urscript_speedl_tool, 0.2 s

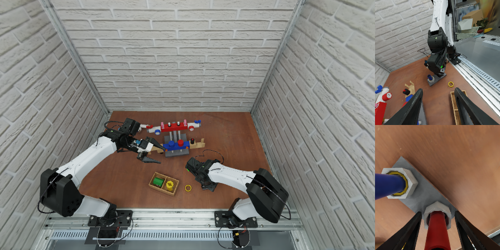R 108 852 311, 17 96 22, 81 -1 -58, 60. L -122 624 346, 93 27 -25, -32 27 -91, 56. Camera 889, 0 77 64, 100 0 0

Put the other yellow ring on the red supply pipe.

speedl(in_tool([-0.002, 0.032, -0.080, -0.11, -0.03, -0.02]), a=5) # right
rq_move(83) # right
speedl(in_tool([-0.005, -0.046, -0.073, 0.15, -0.05, 0.17]), a=5) # left
rq_move(90) # left
